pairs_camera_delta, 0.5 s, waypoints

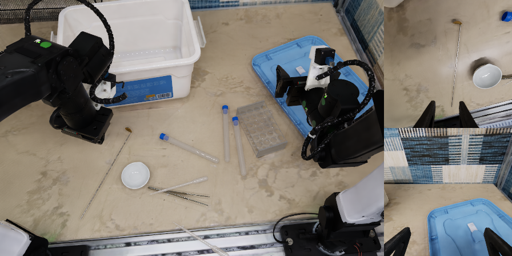R 257 -142 767, -13 -78 61, 99 -10 9, 94. L -208 19 676, 0 48 88, 94 29 -15, 30. Camera 714, 0 -51 -86

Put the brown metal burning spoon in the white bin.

R: position x=+0 y=+0 z=+0 | L: position x=+12 y=+45 z=+40 rotation rx=-2.2 ry=+1.4 rz=+2.1 grip=-1
